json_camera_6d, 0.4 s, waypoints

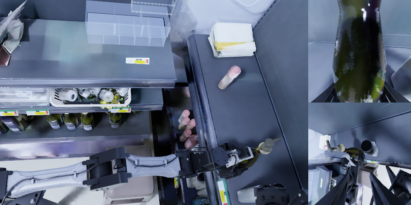R 289 241 597, 29 -8 95, 9 99 6, 49. L 311 205 838, 91 3 41, 18 88 -45, 66. Camera 828, 18 -45 -88
{"right": {"position": [0.289, 0.241, 0.597], "rotation": [0.952, -0.070, -0.299, 0.090, 0.994, 0.055], "gripper": 0.049}, "left": {"position": [0.311, 0.205, 0.838], "rotation": [0.373, -0.481, -0.793, 0.176, 0.876, -0.449], "gripper": 0.066}}

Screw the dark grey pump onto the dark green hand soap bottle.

{"right": {"position": [0.289, 0.241, 0.598], "rotation": [0.952, -0.070, -0.299, 0.090, 0.994, 0.055], "gripper": 0.051}, "left": {"position": [0.309, 0.211, 0.847], "rotation": [0.386, -0.478, -0.789, 0.174, 0.878, -0.446], "gripper": 0.092}}
